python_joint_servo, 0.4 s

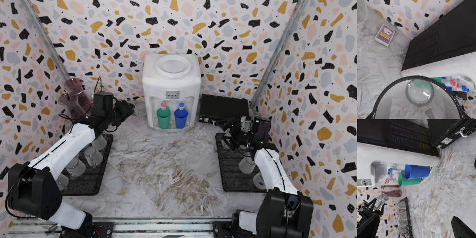R joints -10 75 51 -15 -44 50, 368 -261 215, 70 56 -45, -22 -43 -87, 98. L joints -15 90 75 -19 1 -51, 453 180 241, 80 -23 -55, 25 -71 66, 72. Camera -127 -31 872, 65 -3 -76, -1 -100 4
right.servo_j([-0.177, 1.308, 0.894, -0.258, -0.765, 0.877])
right.gripper.move(0.098)
left.servo_j([-0.260, 1.565, 1.304, -0.334, 0.012, -0.891])
left.gripper.move(0.072)

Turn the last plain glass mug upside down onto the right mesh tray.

right.servo_j([-0.145, 1.200, 0.481, 0.724, -1.312, 1.444])
left.servo_j([-0.462, 1.364, 0.779, 0.488, 0.285, -1.249])
left.gripper.move(0.052)
